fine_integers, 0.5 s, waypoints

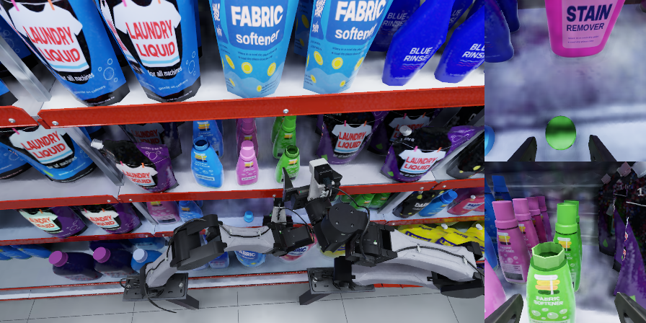R 195 -146 417, 98 18 0, 18 -98 1, 87. L 219 -114 43, 78 -6 -63, -7 -100 0, 49. Camera -136 -3 969, 54 1 -84, -3 -100 -3
19515,-14635,41743,-21320,-2121,-21281,8695,21933,-11376,4269,27987,-969,13440,4913

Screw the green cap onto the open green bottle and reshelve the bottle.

21635,-12484,41658,-20865,-2748,-20787,8654,23735,-11260,2116,28005,-1329,13457,4940
